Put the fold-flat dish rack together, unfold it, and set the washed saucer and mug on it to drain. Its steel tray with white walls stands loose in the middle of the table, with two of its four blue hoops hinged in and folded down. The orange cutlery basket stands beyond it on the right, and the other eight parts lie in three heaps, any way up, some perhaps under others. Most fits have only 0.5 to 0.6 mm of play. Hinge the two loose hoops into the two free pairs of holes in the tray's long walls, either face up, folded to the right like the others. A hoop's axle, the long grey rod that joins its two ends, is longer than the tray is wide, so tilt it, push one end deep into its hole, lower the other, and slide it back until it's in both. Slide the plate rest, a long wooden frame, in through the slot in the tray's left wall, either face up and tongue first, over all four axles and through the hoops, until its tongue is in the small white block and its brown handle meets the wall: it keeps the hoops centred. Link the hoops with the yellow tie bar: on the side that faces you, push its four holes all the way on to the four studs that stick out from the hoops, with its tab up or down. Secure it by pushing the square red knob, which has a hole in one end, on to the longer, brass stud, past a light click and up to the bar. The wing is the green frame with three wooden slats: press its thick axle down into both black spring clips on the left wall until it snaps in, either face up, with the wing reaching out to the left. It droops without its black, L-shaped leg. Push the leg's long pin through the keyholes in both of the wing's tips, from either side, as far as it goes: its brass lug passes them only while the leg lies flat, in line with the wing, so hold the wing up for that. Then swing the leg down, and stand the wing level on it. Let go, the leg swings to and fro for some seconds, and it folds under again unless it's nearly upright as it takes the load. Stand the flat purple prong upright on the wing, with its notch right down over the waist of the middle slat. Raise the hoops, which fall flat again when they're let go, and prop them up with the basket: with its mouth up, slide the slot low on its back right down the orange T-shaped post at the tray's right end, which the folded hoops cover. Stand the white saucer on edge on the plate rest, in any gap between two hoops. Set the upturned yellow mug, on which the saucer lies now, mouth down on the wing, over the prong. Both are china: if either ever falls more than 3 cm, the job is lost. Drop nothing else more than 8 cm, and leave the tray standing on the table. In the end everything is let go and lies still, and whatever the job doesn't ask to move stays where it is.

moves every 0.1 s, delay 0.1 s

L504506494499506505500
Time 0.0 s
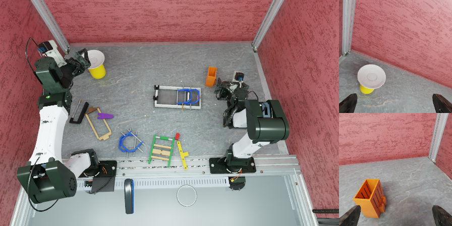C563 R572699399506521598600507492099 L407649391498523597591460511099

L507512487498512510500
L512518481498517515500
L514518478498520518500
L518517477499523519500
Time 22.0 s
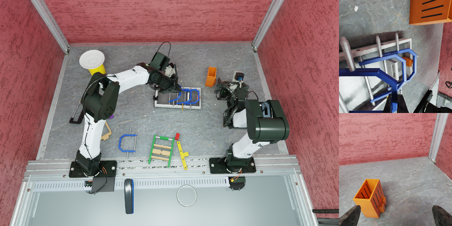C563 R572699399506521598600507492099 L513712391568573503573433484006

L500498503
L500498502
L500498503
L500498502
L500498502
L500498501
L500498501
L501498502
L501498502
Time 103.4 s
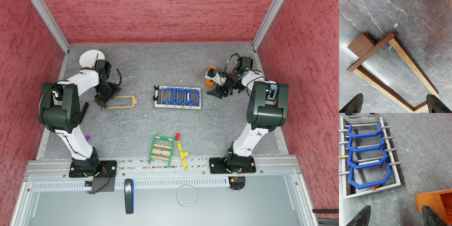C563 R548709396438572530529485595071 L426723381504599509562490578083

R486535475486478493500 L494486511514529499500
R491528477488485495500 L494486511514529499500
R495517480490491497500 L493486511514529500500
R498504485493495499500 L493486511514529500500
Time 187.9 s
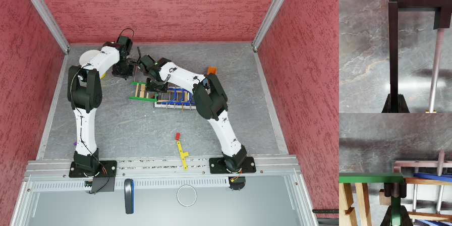C563 R483717391493598517599509494012 L441716415492598520599510491008

L503496501
L503496501
L503496501
L503497501
L503499501
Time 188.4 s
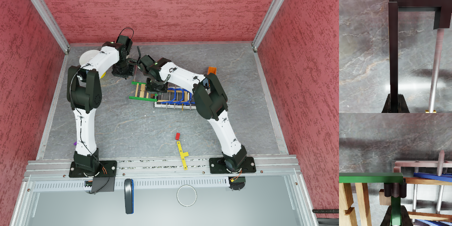C563 R483717391493598517599509494012 L442716415492597521599510491008

hold
hold
hold
hold
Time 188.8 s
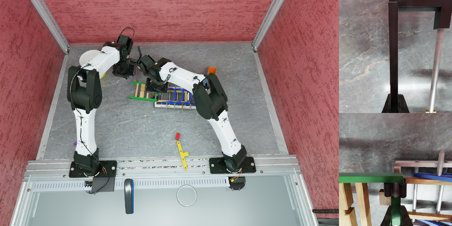C563 R483717391493598517599509494012 L442715415492597521599510491008

L499500500
hold
L499500499501499500493
L499499498
L499499497
L499499498
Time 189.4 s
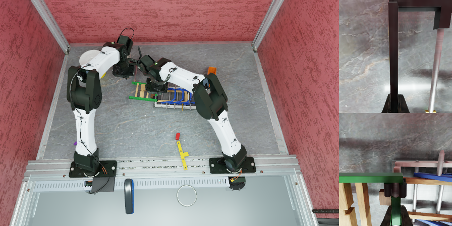C563 R483717391493598517599509494012 L442715415492597522599510492008

L499499498
L499500497
L499500496
L500499497
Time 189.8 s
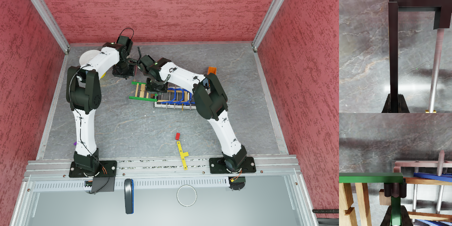C563 R483717391493598517599509494012 L442715414492597522599510492008

L500499498
L500499497
L500500497
L500500496
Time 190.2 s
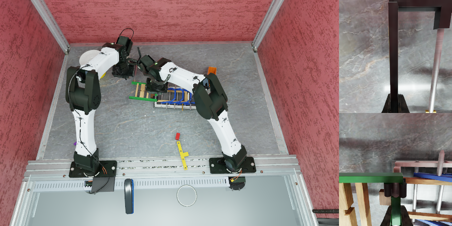C563 R483717391493598517599509494012 L442715413492597522599510493008

L500500497
L500500496
L500499498
hold
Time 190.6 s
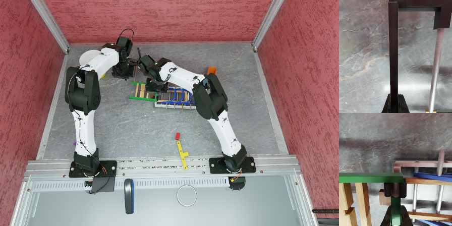C563 R483717391493598517599509494012 L442715413492597522599510493008

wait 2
L500500498
L500500498
L500501497
L500501497
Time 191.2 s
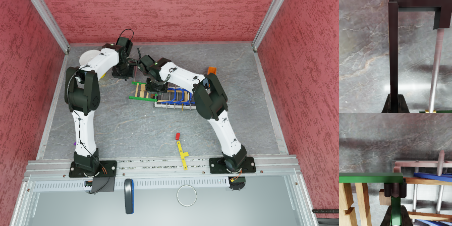C563 R483717391493598517599509494012 L442715412492597522599510492008

L500501497
L500501497
L500501498
L500501498
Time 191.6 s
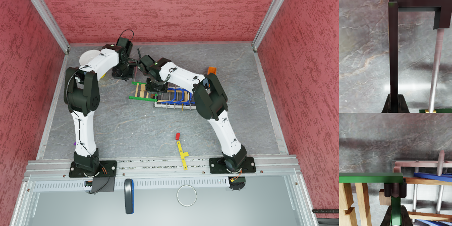C563 R483717391493598517599509494012 L442715411492597522599510492008

L500501497
L499501496
L499501495
L499501494
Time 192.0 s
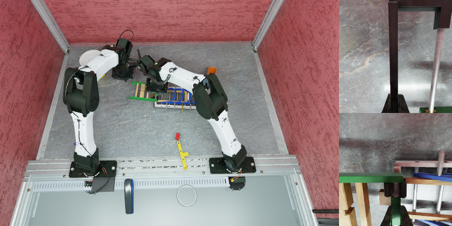C563 R483717391493598517599509494012 L442715410492597522599510492008

L500501495
L500501495
L499501494500499500493
L499501492
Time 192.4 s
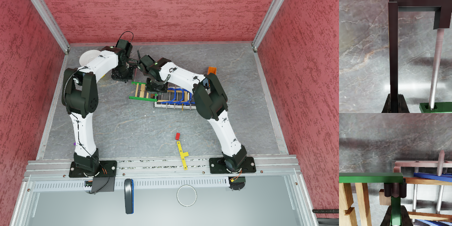C563 R483717391493598517599509494012 L442715408492597522599510492008

L499501488
L499501485
L499501483
L498501483
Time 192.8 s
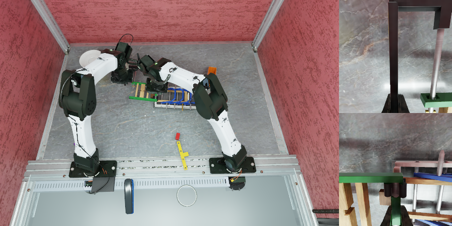C563 R483716391493598517599509495012 L442715403492597522599510493008

L499501490
L499502492
L499502493
L499501491
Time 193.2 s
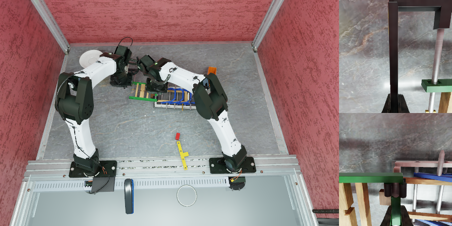C563 R483716391492598517599509495012 L442715399492597522599510493008

L499501491
L499501492
L499502492499500500493
L499501492
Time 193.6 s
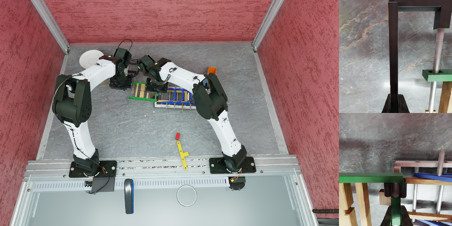C563 R483716391492598517599509495012 L441715396492597522599510493008

L499502494
L499501496
hold
hold
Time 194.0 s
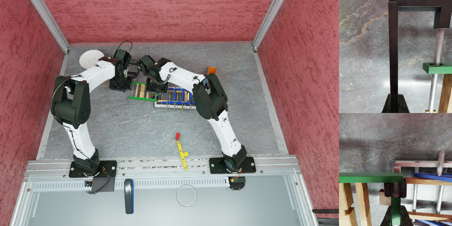C563 R483716391492598517599509495012 L441715394492597522599510493008

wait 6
L500501499
L500501498
L500502498
L499501497
L500501497
L500501496
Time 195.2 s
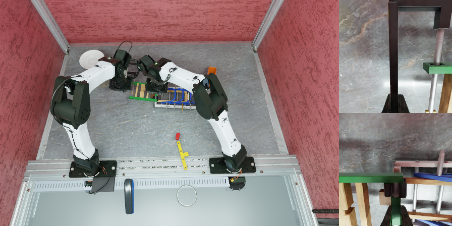C563 R483716391492598517599509495012 L441715394492597522599510493008

L500501496
L499501495
L499501495499501501493
L500501495
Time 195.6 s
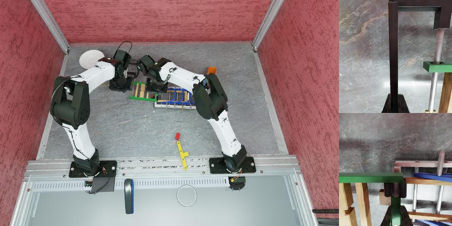C563 R483716391492598517599509495012 L441715394492597522599509493008

L499501496
L500501497
L500501497
L500501497
L499501497
L499501497
L499501497
L499501498
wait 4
L500501498
hold
L500501498
L500501497
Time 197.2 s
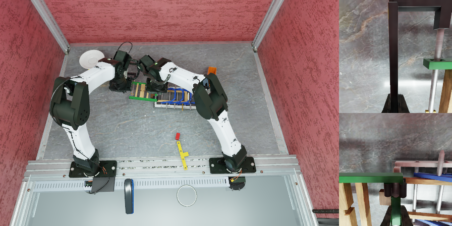C563 R483716391493598517599509494012 L441715393492597522599510493008

L500501497
L500501497
L500501497
L500501497
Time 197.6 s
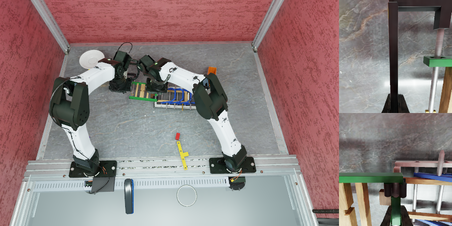C563 R483717391493598517599509494012 L441715392492597522599510492008

L500501497
L500501497
L500501497
L500501497
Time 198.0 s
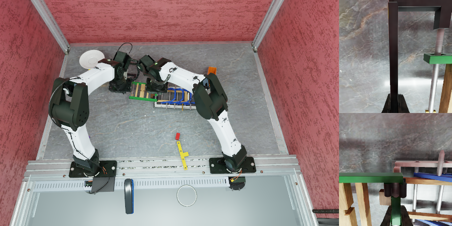C563 R483717391493598517599509494012 L441715391492597522599510492008

L500501497
L500501497
L500501497
L500501498
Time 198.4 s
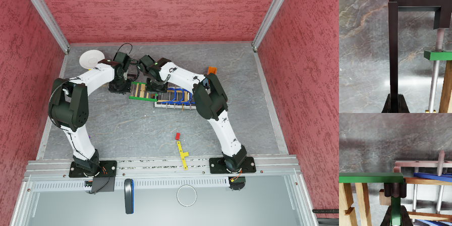C563 R483717391493598517599509494012 L441715391492597522599510492008

L500501498
hold
hold
hold
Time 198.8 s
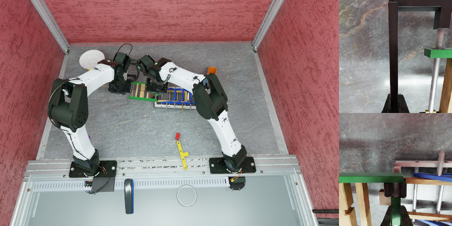C563 R483717391493598517599509494012 L441715390492597522599510492008

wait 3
L501501499500500499493
L501502497
L501502496
L500502495
L500502495
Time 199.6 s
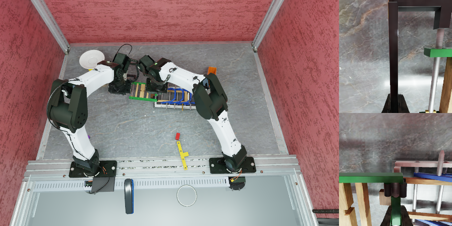C563 R483716391493598518600508495012 L441715390492597523599510492008

L500502493
L500501492
L500501491
L500501490
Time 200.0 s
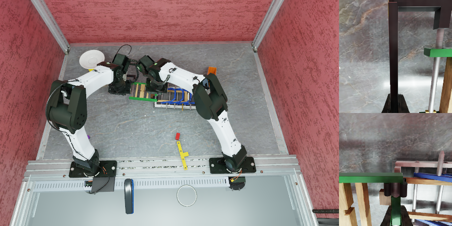C563 R483716391493598518600508496012 L441715390492597524599509493008

L500501489
L500501487
L500501487497501500493
L499501486496502501493
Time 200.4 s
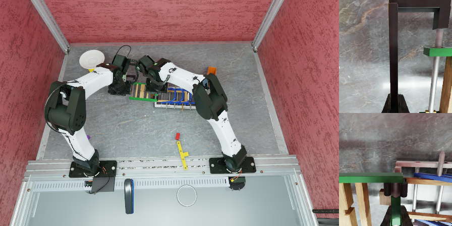C563 R483716391493598518600507496012 L441715389493596525599509494008

L499501487496502501493
L499501488497501501493
L499501488497501501493
L499501488497501501493
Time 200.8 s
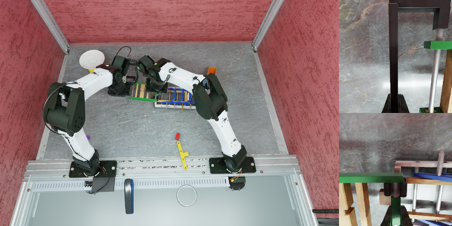C563 R483716391493598518600508496012 L441715387493597525599509493008

L500501490497501500493
L500501492497501500493
L500501493497501500493
L500501493497501500493
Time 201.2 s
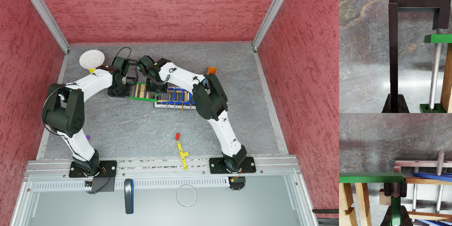C563 R483716391493598518600508495012 L441715386493597525599509493008

L500501493497501500493
L500501493497501500493
L500501494497501500493
L500501496
L500501498
L500501498
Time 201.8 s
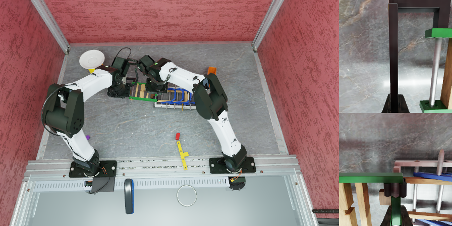C563 R483717390493598517600508495012 L441715385493597524599509492008

L500501498
L499501498
L499501498
L499501498
L499501498
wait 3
L500503499499500495493
L500504499500500490493
L502507498500501484493
L503508498501501480493
L506507499500502479493
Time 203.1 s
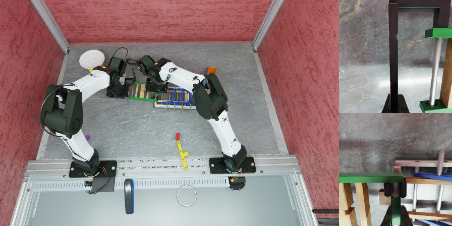C563 R483717390493598517600508495012 L441716385502597523600500493008

L508506499500503478493
L508505499500503479493
L508505499501502480493
L508504499501502480493
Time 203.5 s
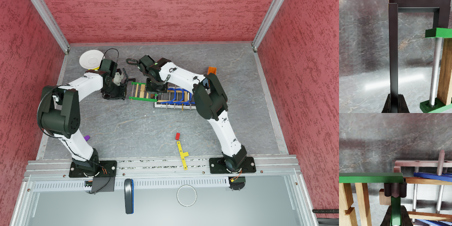C563 R483717390493598517600508495012 L442719385522595522598479493007

L508504499501502480493
L508504500501503480493
L508504502501503479493
R500500502 L509504503501503479493
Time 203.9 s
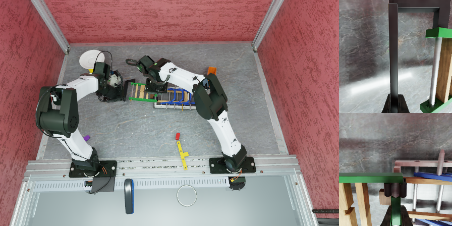C563 R483716390493598517600508496012 L442720384538590521593463494008

R500500502 L509503503502503478493
R501500502 L509503502502502479493
R501500502 L509503502502502478493
R501500502 L509503502502502478493
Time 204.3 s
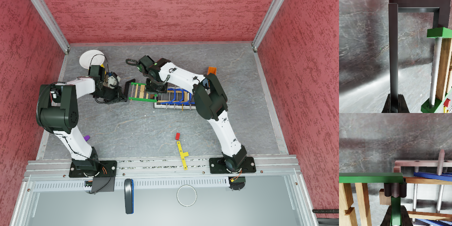C563 R483716390493598517600508496012 L444722384555581520583445494008

R501500502 L509503502502502478493
L509502502502501478493
L509502502502501478493
L509502502502501478493
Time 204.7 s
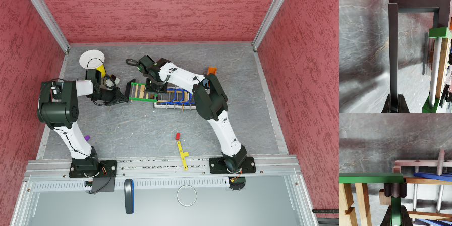C563 R483716390493598517600508495012 L445724384568571520573431494008

L509501502502501478493
L507503501501501481493
L506504500500500484493
L505505499500500486493
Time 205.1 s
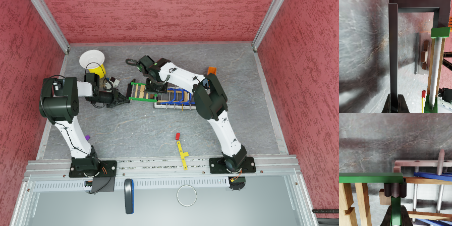C563 R483716390492598517600508495012 L447725384581556519558419495008

L503504499500500490493
L502504499501500493493
L501503499501499496493
L501503499501499497493
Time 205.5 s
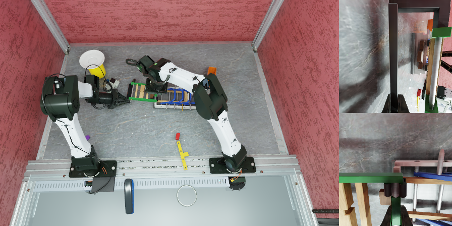C563 R483716390493598517600508495012 L448725384584551519553415495008

L501503499501499497493
L500503499
L500503500
L500503500
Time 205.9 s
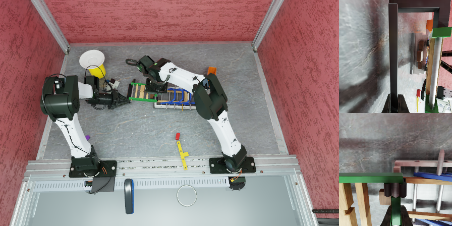C563 R483716390493598517600508496012 L448725384585549520551414495008

L500502500
L499502500
L499502500
hold
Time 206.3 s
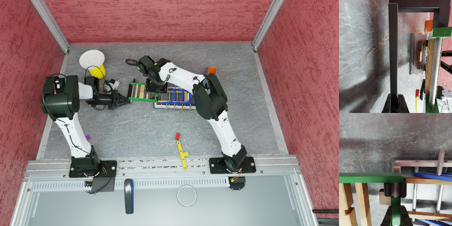C563 R483716390493598517600508496012 L448725384585548520550413495007

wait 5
L499501500500500501514
L499501500500500501511
L499501500500500501508
L499497507
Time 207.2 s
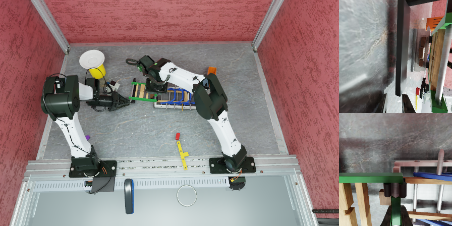C563 R483717390492598517599509493012 L449727381586549517550413498018

L499495510503500501500
L499495509503500501500
L486488506503500501500
L474482500
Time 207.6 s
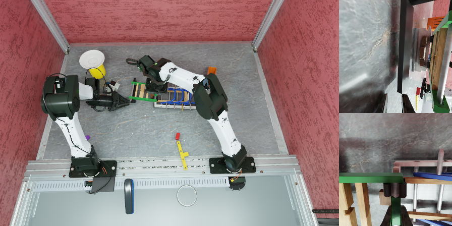C563 R483717390492598517599509493012 L448727382585549518551414497017

L476483497
L480470492501502501500
L485457487501505502500
L484459481502510507500
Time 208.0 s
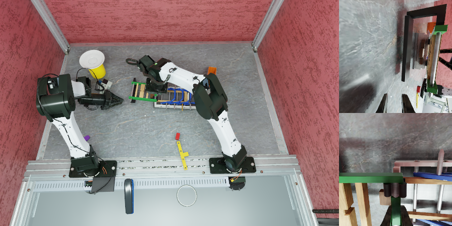C563 R483717390492598517599509494012 L439722382584551519553415497017

L481468476502513512500
L482485466499516516500
L483494460497518518500
L482495461498519519500
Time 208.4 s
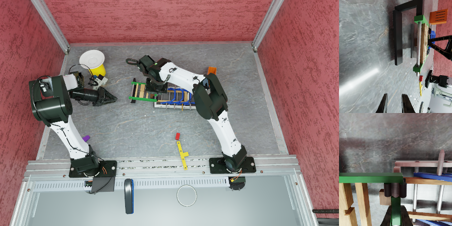C563 R483717390492598517599509494012 L433716378579560512561422489017

L480493465500519520500
L479492467500519520500
L478493467500518520500
L477493467500518521505
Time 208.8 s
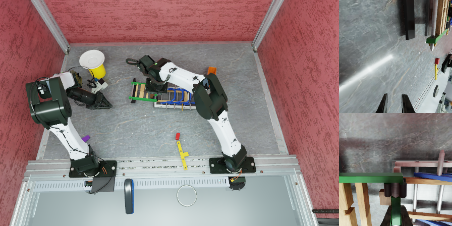C563 R483717390492598517599509495012 L427717367565576496574436477017

L477494467500518521505
L477494466500518521518
L477496465498518521516
L478497463497518521519
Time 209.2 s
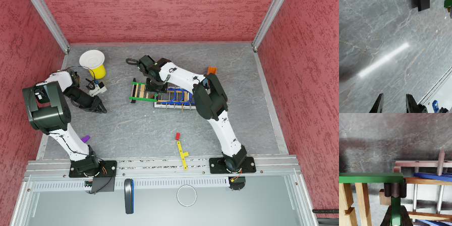C563 R483717390492598517599509495012 L420716360546588488580453463037

L478498463497518521511
L477498464498518520507
L478497465498518520500
L477497466498518521500
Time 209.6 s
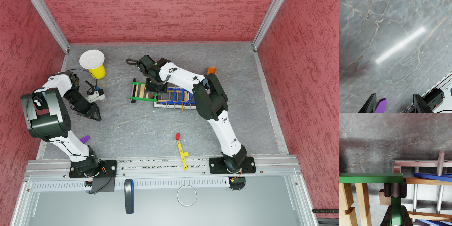C563 R483717390492598517599509495012 L413717352527594482582467452048

L478497467498518521500
L477497467498518521500
L476497469498518521500
L476497472499517521500
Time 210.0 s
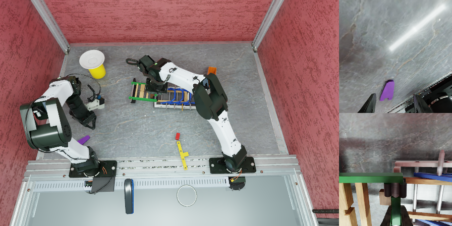C563 R483717390492598517599509495012 L406717341502597477576484438048

L478497476500516519500
L481497482501513516500
L485501487501510513500
L489504491501508510500
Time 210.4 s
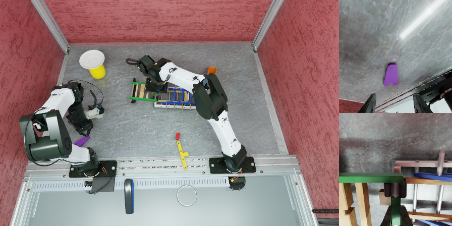C563 R483717390492598517599509495012 L402717335486596477570493429048

L492506493500507508500
L494505495501506507500
L495505496502505506500
L495505496502504505500
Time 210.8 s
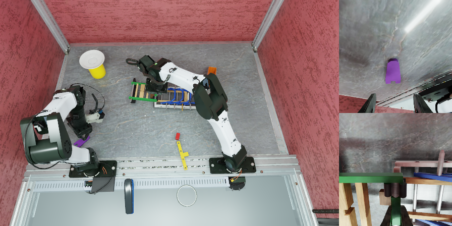C563 R483717390492598517599509495012 L399719332478595476566497425048

L495505496502504505500
L496503498502503504500
L498500499502502503500
L499498500502502503500
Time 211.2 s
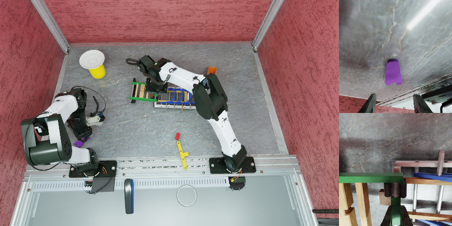C563 R483717390492598517599509495012 L398721331474594477564499423048

L500498499502501502500
L500498499
L501498498
L501499498
